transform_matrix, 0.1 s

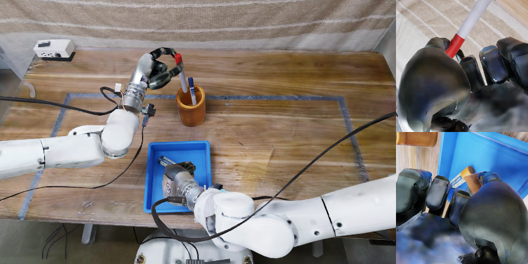R 391 -26 74, 46 -21 -86, -43 -90 -1, 15, tips -6 -147 241, -8 -170 242, 5 -143 145, 30 -140 147, 46 -147 132. L 691 -12 252, 45 -86 -25, 88 47 -4, 17, tips -43 152 231, -43 178 230, -22 150 141, 1 149 140, 15 160 128. Camera 159 -76 769, 50 2 -87, 0 -100 -3
right matrix: 0.776 -0.429 0.462 0.391 -0.373 -0.903 -0.212 -0.026 0.508 -0.008 -0.861 0.074; gripper: 0.015; thumb: -0.006 -0.147 0.241; index: -0.008 -0.170 0.242; middle: 0.005 -0.143 0.145; ring: 0.030 -0.140 0.147; little: 0.046 -0.147 0.132
left matrix: -0.152 0.881 0.448 0.691 0.197 0.472 -0.859 -0.012 -0.968 -0.042 -0.246 0.252; gripper: 0.017; thumb: -0.043 0.152 0.231; index: -0.043 0.178 0.230; middle: -0.022 0.150 0.141; ring: 0.001 0.149 0.140; little: 0.015 0.160 0.128

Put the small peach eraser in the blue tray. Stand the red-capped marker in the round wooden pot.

right matrix: 0.779 -0.433 0.454 0.388 -0.374 -0.901 -0.218 -0.028 0.503 0.000 -0.864 0.043; gripper: 0.000
left matrix: -0.162 0.881 0.445 0.684 0.202 0.471 -0.859 -0.015 -0.966 -0.049 -0.254 0.206; gripper: 0.000; thumb: -0.043 0.151 0.231; index: -0.043 0.179 0.230
